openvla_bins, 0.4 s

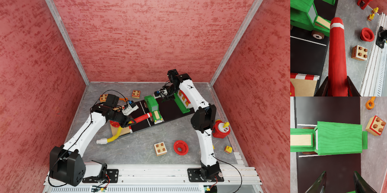R 118 15 930, -48 49 73, -32 -87 37, 44. L -69 148 777, 71 34 62, 47 42 -77, 28. Camera 886, 1 -63 -78

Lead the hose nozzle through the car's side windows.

128 128 128 128 128 128 121 128 128 128 129 129 128 0
